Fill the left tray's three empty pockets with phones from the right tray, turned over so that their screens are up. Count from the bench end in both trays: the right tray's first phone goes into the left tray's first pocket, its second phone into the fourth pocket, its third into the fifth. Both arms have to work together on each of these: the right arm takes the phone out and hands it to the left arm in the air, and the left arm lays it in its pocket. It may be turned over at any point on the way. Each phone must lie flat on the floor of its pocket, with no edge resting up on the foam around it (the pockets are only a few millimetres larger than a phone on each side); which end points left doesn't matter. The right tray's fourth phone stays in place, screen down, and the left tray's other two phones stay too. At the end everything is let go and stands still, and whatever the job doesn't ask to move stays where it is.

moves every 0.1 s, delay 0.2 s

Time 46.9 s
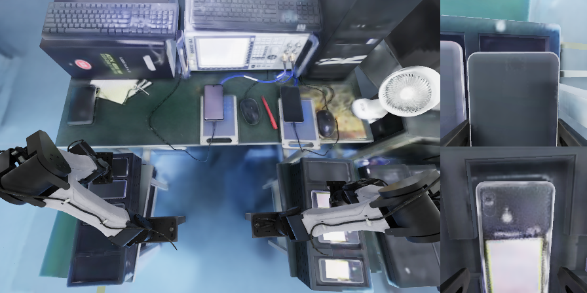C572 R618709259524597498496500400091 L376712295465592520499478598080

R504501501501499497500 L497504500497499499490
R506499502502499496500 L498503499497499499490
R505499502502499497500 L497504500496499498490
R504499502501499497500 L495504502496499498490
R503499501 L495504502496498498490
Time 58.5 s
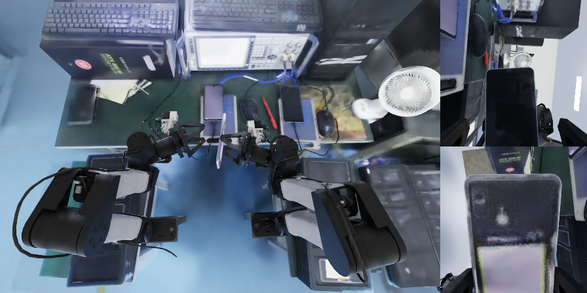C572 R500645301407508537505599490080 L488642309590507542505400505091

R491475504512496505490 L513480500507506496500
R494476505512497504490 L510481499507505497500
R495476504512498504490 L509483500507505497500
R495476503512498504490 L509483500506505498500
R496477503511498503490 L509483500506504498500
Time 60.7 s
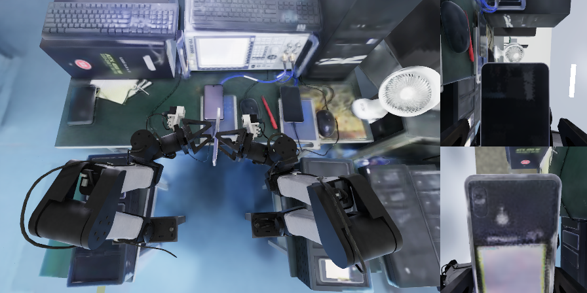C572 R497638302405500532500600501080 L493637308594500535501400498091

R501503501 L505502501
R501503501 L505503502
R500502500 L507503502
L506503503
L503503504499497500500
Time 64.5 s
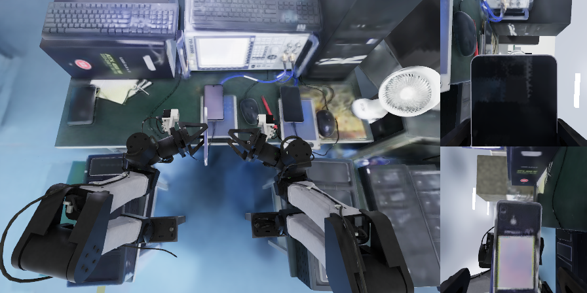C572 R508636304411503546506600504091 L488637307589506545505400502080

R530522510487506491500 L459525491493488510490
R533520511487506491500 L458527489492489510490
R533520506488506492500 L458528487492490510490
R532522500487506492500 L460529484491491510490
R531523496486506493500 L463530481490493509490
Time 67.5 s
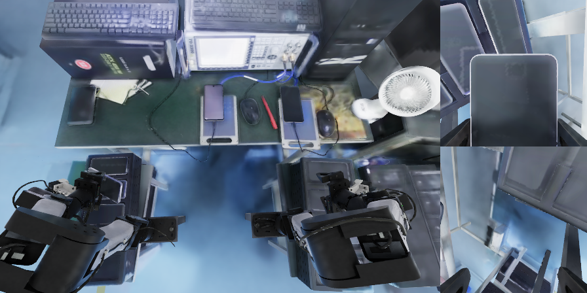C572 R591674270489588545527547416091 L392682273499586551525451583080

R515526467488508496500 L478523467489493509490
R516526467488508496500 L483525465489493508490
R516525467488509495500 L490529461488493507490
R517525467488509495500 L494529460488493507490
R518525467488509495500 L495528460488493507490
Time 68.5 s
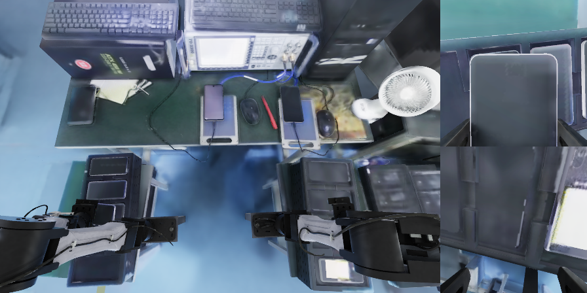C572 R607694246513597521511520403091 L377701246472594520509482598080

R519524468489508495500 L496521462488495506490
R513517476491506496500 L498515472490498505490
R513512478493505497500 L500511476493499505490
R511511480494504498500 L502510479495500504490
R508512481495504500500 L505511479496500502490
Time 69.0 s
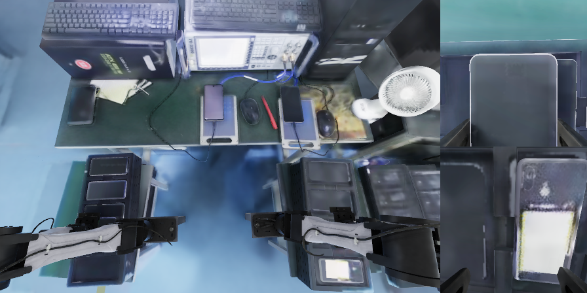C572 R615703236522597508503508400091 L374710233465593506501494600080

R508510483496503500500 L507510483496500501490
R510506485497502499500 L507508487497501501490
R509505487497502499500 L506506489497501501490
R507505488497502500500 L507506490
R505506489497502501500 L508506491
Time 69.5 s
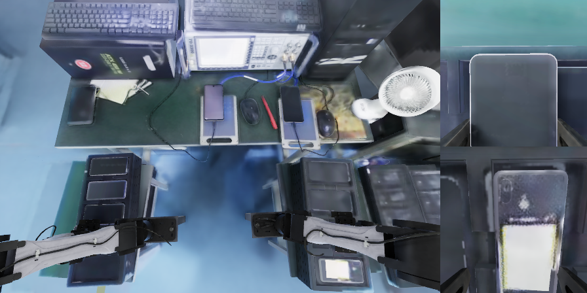C572 R617706231525597504499504400091 L373713226461592500498499600080

R505506489498502502500 L508506492498501499490
R505506489498502502500 L507506493
R503504491498502502500 L506505495
R500503494498501502500 L506503496
R498502495499501503500 L505502498
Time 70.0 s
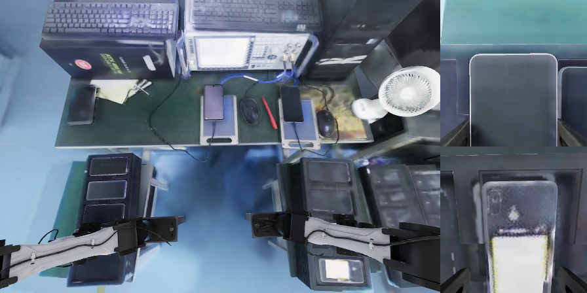C572 R620708229526596502498502400091 L374715223460592498497501600080

R497503496499501503500 L504501499
R497503496499501503500 L505502499
R497503496499501503500 L505502499
R497502496499501503500 L505502500
R497502497 L505501501
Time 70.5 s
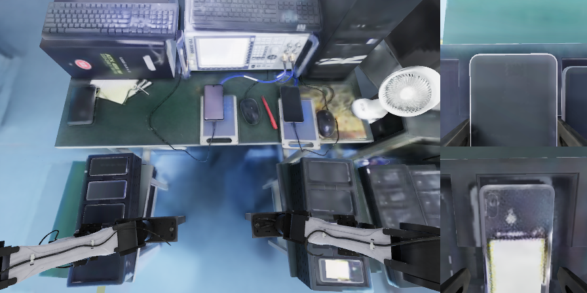C572 R621708228527596501498502400091 L374715222460592498498502600080

R495502499 L504501501
R494502501501500503500 L504501501
R495502502 L504501501
R497501501 L504501501
L503501501
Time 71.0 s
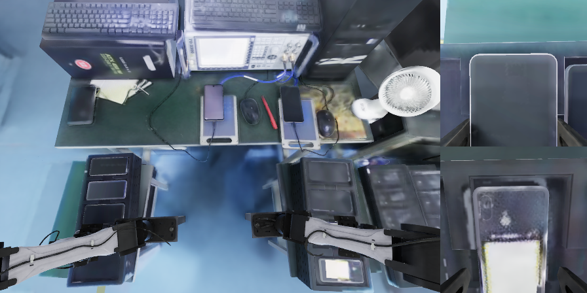C572 R621709227526597500498500400091 L374716221460592497499502600080

L502500501
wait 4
R500502501 L500501500
R499505501 L501503500
R498508501500498500500 L501505500
R499506501 L501504500
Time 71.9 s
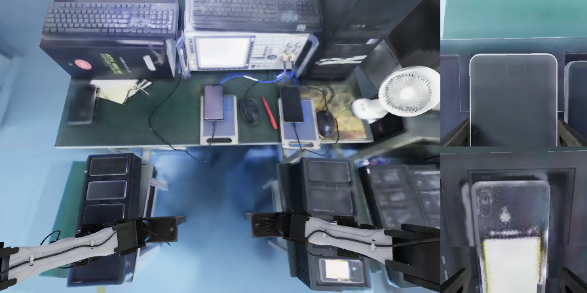C572 R620709227524597500498501400091 L375716222461592498499502600080

R503502500499499497500 L499502500
R506499500499500496500 L497500499
R505498500499500496500 L498500499
R504499500
R503499501
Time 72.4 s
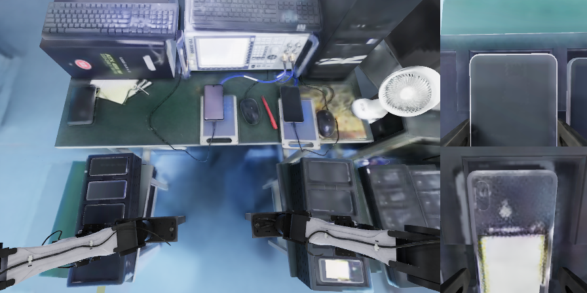C572 R618711227522597501499501400091 L376717222462592498498502600080

hold
hold
hold
hold
hold
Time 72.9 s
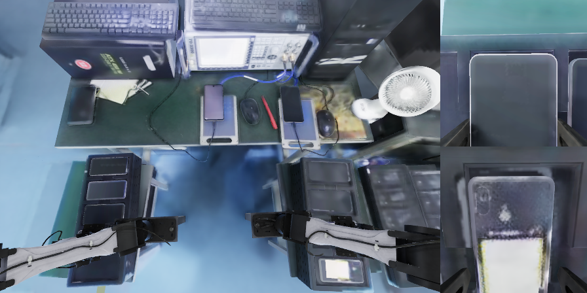C572 R619711227525597500499500400091 L376717221461592497498502600080

hold
R500501500 L499503500
R500503501 L499506499500499500490
R501504501 L498508499
R499507501 L496507498
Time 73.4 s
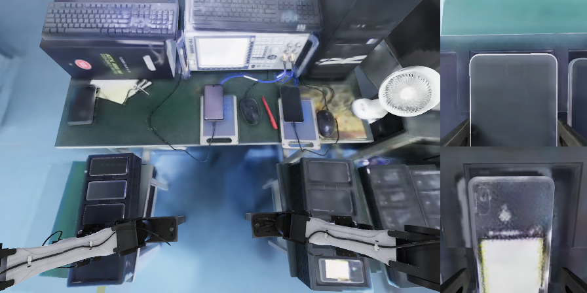C572 R619711227525597500499500400091 L376718221462592498498502600080

R498509502 L493506497
R499508502 L493504497
R500505502 L494503498
R501502501 L494501498
R501501501 L494500498
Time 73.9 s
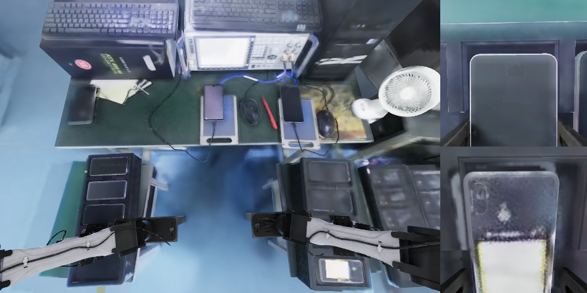C572 R619713227525597500499500400091 L377721222462593498498501600080

R500502502 L494500498
R499502502 L495500498
R499502502 L495500498
L495500498
L495500498
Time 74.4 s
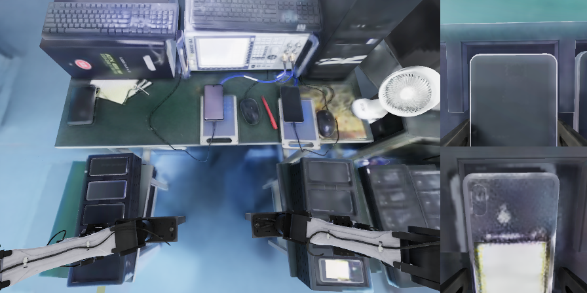C572 R619714227525597500498500400091 L377721222462593498498501600080

L495500498
L495500498
L495500498
L495500498
L495500498
R500500500500499501477 L495499498500499501514
R500500500500499501477 L495499498500499501512
R500500500500499501487 L495499498500500501510
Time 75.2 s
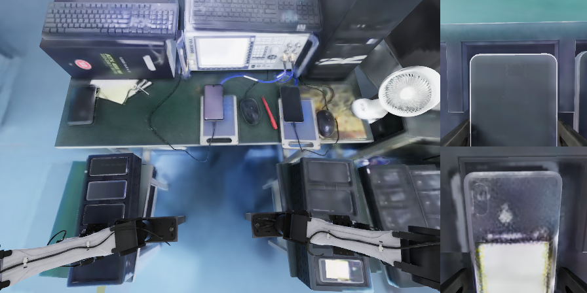C572 R619714228525597500498500400086 L377721222462593498498501600081

R500500500500499501488 L495499501
R500500500500499500488 L495499501
R500500500500500500488 L495499502
L495499502
L495499501
L495499502
L495499502
L495499502
L495499502
L495499501
L495499502
L495499501
R500485500 L495484502
R500470500 L495469502
R495454512503498501490 L498458518503503498500
R492443524505496502490 L508456537506506494500
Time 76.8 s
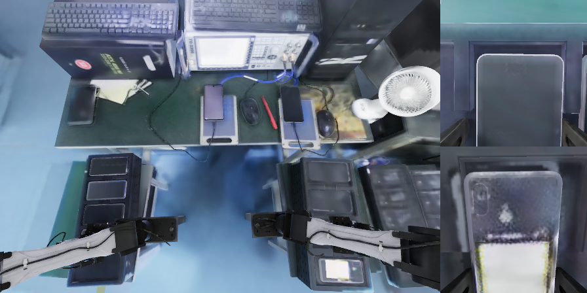C572 R618713228524597500498501400080 L376719220461592497496501600091

R486441535510493504490 L531466554512509486500
R478444541515492509490 L550475558516510480500
R475446542518492512490 L560478556519510476500
R476444544519491513490 L563478556519511475500
R475443547520490513490 L564477557520513475500
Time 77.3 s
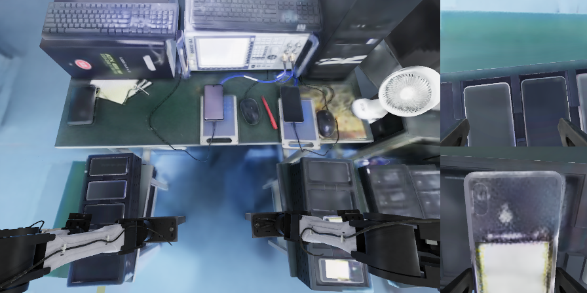C572 R616693236521597508507507400080 L370699233456589508509495600091

R471443549521489514490 L561474555520513475500
R464445550522489514490 L557469553520513476500
R460446551523489515490 L554464552519514476500
R459452548522490513490 L553466546517513478500
R461457544520492511490 L551469540515511478500
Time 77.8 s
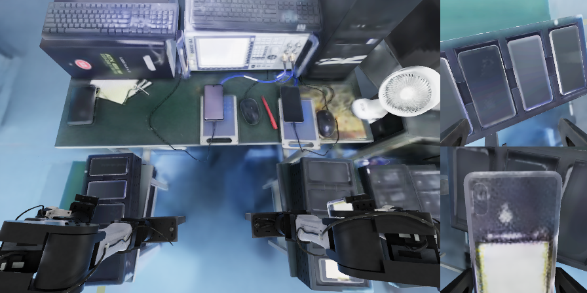C572 R610675252505596529519528406080 L383688253476591534524472593091

R464461540519493509490 L549472534513509480500
R465464539518494509490 L548473532512509481500
R466465539519495508490 L547472532512509482500
R467467538518495508490 L545473531512509483500
R464469538519496508490 L546474530513508483500
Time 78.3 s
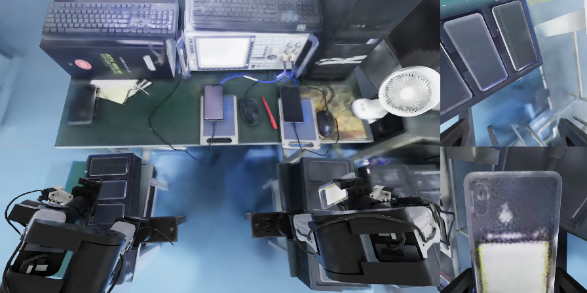C572 R597664266488589545526546415080 L394677268496586550533454582091

R462473539519496509490 L547476530513508483500
R460476538519496509490 L547476529513507484500
R457479536519496511490 L549478528513508484500
R457481536519496511490 L550480527513507484500
R461481536519496510490 L551483524512507483500
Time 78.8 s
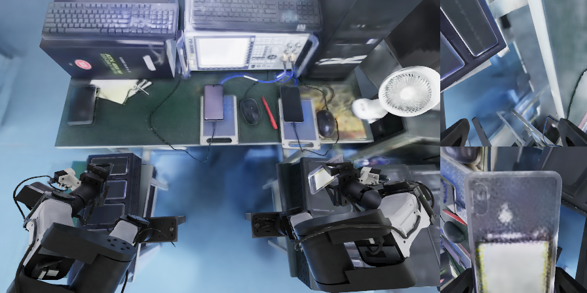C572 R585658279476580556531561427080 L406669281513578562537438570091

R462481536520496509490 L553487522511508482500
R465480537521496509490 L551487521512508483500
R466480536521496509490 L548487520512508485500
R466478536521495509490 L548485519512508485500
R465476536522494509490 L546483519512509486500
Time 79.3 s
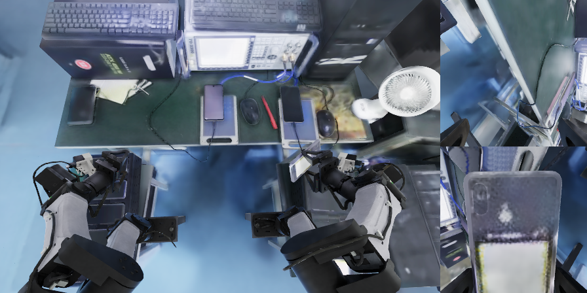C572 R569657290461568562530573439080 L422664291531566569535425556091

R466474535522493508490 L545483517512509486500
R465471533522492509490 L545482515512510486500
R464469532522491509490 L545481513511510486500
R464468529521490509490 L543480512511511487500
R462466526522489510490 L543478511511511488500
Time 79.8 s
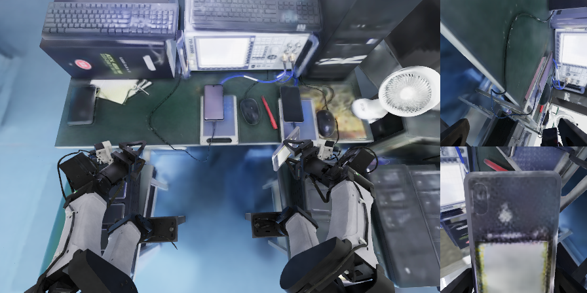C572 R554655299448555565528583452080 L438659299548551571531414541091

R461464524522488510490 L544476510511512488500
R463464521522488510490 L542477508510512488500
R461462515522487510490 L541476507510512488500
R460461510522487510490 L541477505509512488500
R459462506521486510490 L541477503508512489500
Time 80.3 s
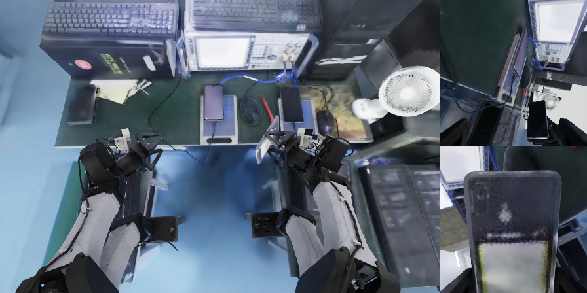C572 R538652306434542563525591466080 L453652305564535568525406525091

R458462501521486511490 L542476502509512489500
R458461497522486511490 L542476502509512490500
R458464494521486512490 L541478502509512490500
R457465493520485512490 L539478502508512490500
R460465494519485512490 L535478503509512490500
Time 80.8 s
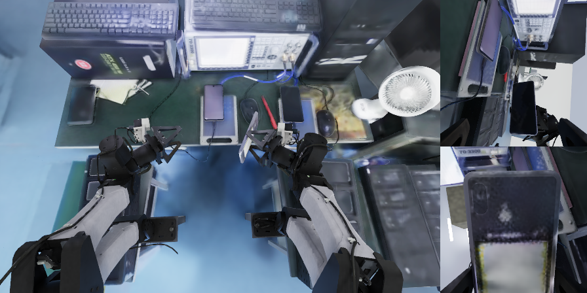C572 R521648305421527555519596479080 L470644307579521558517402512091

R465464495520487512490 L532476503509511491500
R478464498519492510490 L522475503510508493500
R482466500519493509490 L520476501509507494500
R483467502518494508490 L519481500507507495500
R482471502516494507490 L521487498505508495500
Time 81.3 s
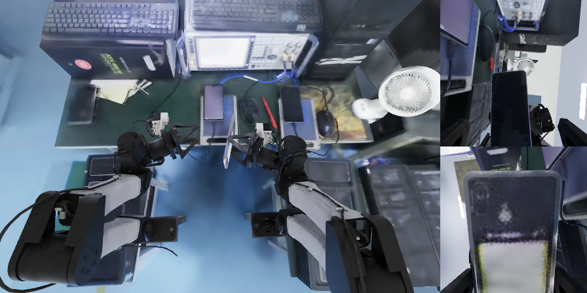C572 R507646301410515542510598485080 L482641309587510547508401506091

R484471502515495507490 L519489498504507496500
R488469505516497507490 L515490497504506496500
R490470506516498506490 L513489497504505496500
R491470507516498506490 L512490497503505497500
R491469507516498506490 L513490497503505497500
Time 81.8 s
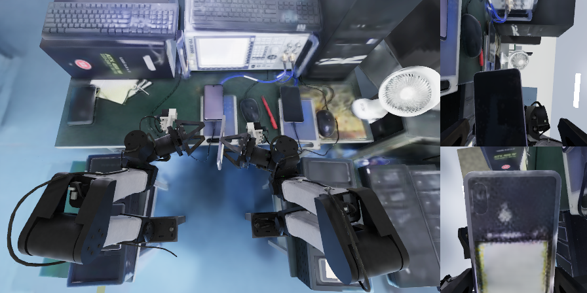C572 R500646300407511535506599486080 L488639309591505541504400502091

R490469508516498506490 L513491497503505497500
R493469508516499506490 L510493497502504498500
R496470508516500505490 L507494497502503498500
R498471508515500505490 L505493497502502499500
R499472507515500505490 L505494496502502499500
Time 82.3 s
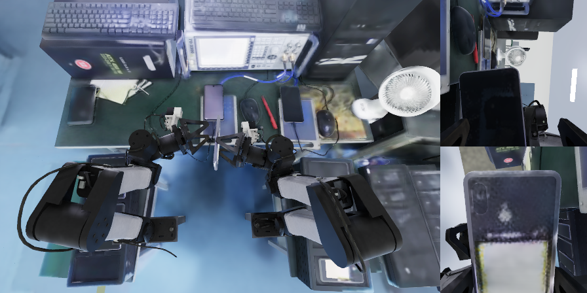C572 R497646300405508531504599488080 L491638309592502538502400501091

R499473507514500504490 L504495496
R499474506514501504490 L504495496
R499475505513501504490 L503496497
R500479503511501503490 L502496498
R500484502508500502490 L501496499
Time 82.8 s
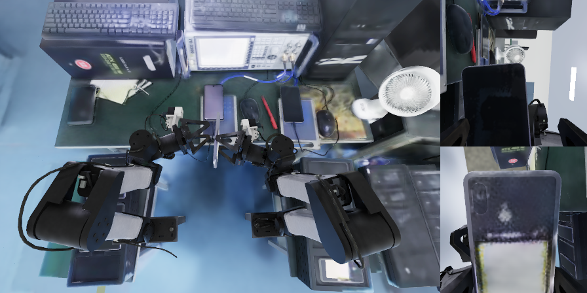C572 R497643301405505532503600492080 L492638309593501537501400500091

R500488501506500502490 L500497499
R500492500504500501490 L500497499
R500497499 L500497500
L500497500
L500497500
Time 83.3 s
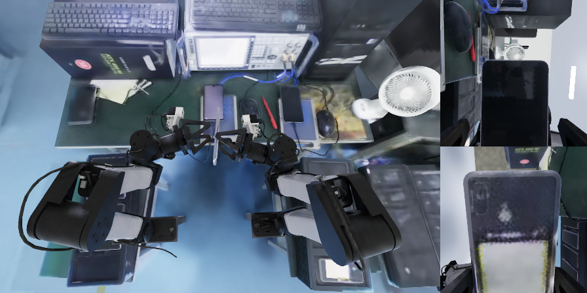C572 R497638302405500532500600501080 L492638309593501536501400500091

R500502500 L500497500
R500502500
R500502500
R500502500
R500502500
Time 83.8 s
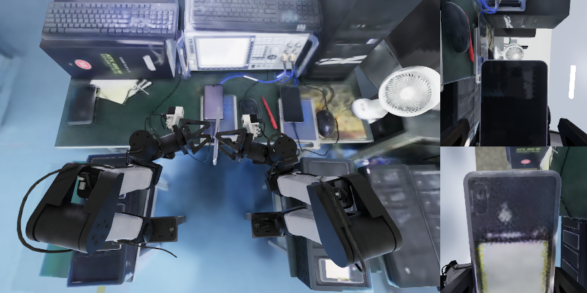C572 R497638302405499532500600501080 L492637309593500536501400499091

R500502499
R500502500
R500502500
R500502500 L505501499
R500502500 L509500499501501500500
L511500499
L507500502
L505502504
L505502505500497500500
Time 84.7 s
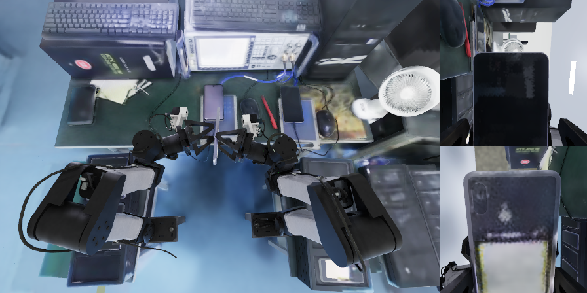C572 R497638302405500532500600501080 L495636307595500533500400498091

L506503504500497500500
L507503504500497500500
L504503505500497500500
L501503506500496500500
L501503505
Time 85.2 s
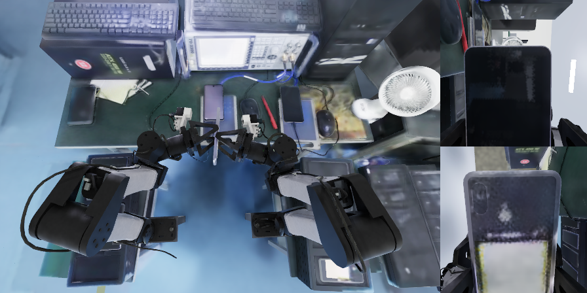C572 R497638302405500532500600501080 L498636306595500532500400498092

L500503505
L500503505
L500503504
L500503504
L499503504
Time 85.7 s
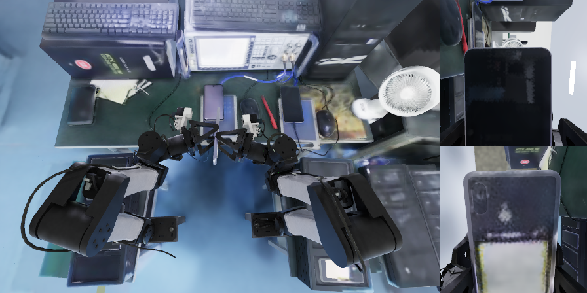C572 R497638302405500532500600501080 L499636306594500533500400498092

L499503503
L499503502
L499502501
L499502500
L499502500
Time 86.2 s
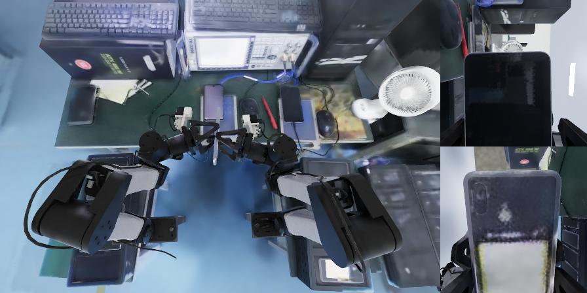C572 R497638302405500532500600500080 L499636307594499535500400497092

L499502500
L499502500
L500502500
L500502499
L500502499
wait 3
L501502499500501500476
L501501499500501500476
L501499499501501500487
L500498499501500500488
L500498500501500500488
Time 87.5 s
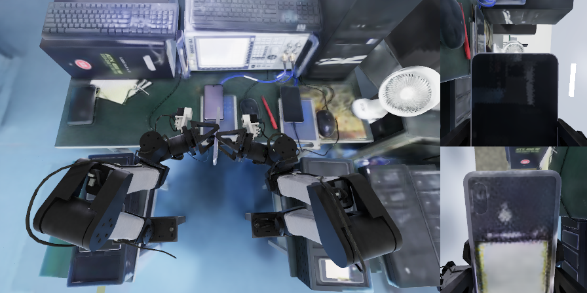C572 R497638302405500532500600501080 L499637308594500535500400499080

L500498500501500500488
L500498500
L500498500
L500498500
L500498500
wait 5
R500501499500500500514
R500501499500500500512
R500501499500500500510
L500497500
L500496500
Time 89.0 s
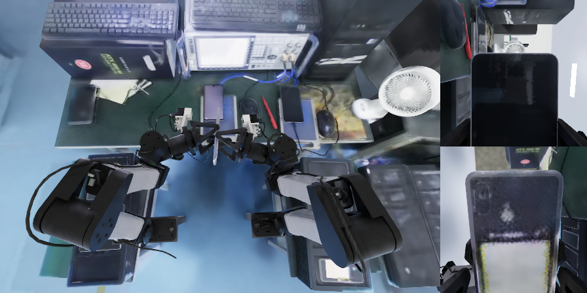C572 R497638302405500532500600501090 L499638308594501535501400499080

L500496500
R511501499 L485497499500495502490
R521501498 L470499499499490504490
R527501497 L462502498498488506490
R529501493 L457517496493486509490
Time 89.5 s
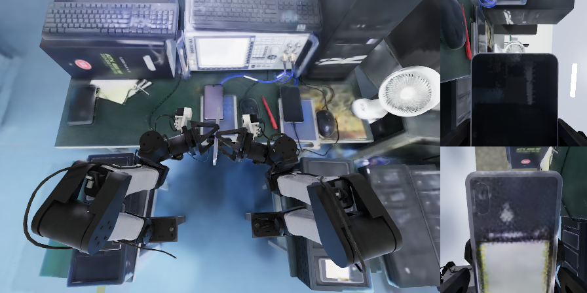C572 R498638302405500532500600502091 L497636307593500536501400497080

R528500489500496500500 L458529494488486510490
R526501487499495500500 L461534492487487510490
R525502487499495500500 L461538491485488510490
R524503486498494500500 L461541490484489510490
R525504486497495500500 L459542488484489509490
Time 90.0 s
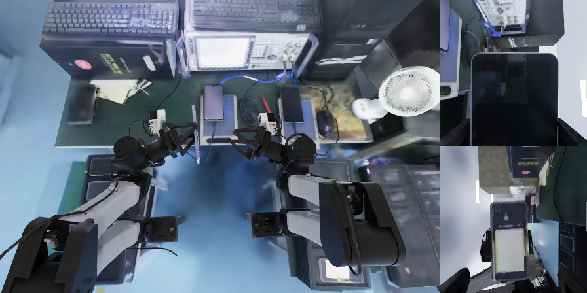C572 R510637304407498536500600503091 L481634307584507554510401498080

R516504487497495500500 L461543484483491508490
R506504487496495500500 L463543481482492507490
R499505489496495500500 L465542479482494506490
R499505492496496500500 L466540477483494506490
R499505494496497501500 L467537476483494505490
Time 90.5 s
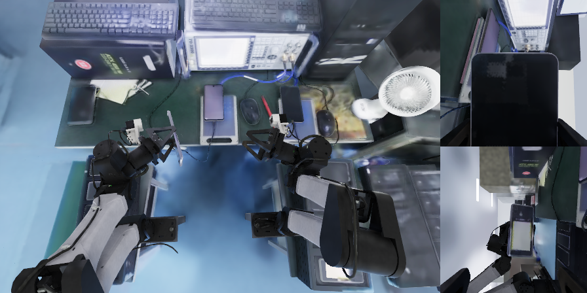C572 R518637302406498535500600505091 L463643307570523567521403512080

R500504495496498501500 L468531476485494504490
R500503496496498501500 L469524477486495504490
R500503497496499501500 L469520477486495503490
R500503498497499501500 L470517476487496503490
L472518473486496501490
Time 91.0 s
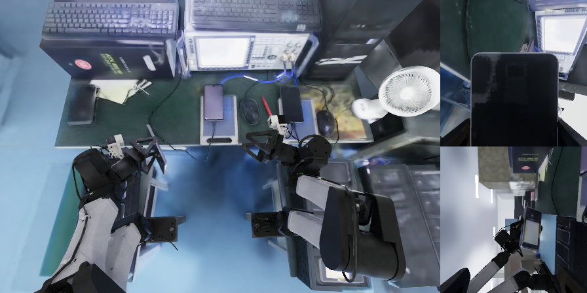C572 R518637301405499532500600503091 L445655301554542573527409532080

L474519470484496500490
L476519469484496499490
L476516467484496499490
L476515466483496498490
L478513466483496498490
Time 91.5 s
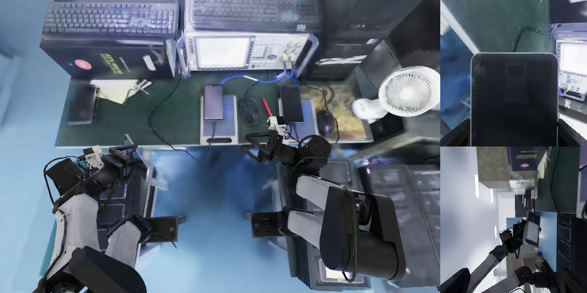C572 R517638300405499531499600501091 L428659295539556573531417547080

L480511465483497497490
L481509464483497496490
L482509464483497495490
L484508463483497495490
L485508463483497494490
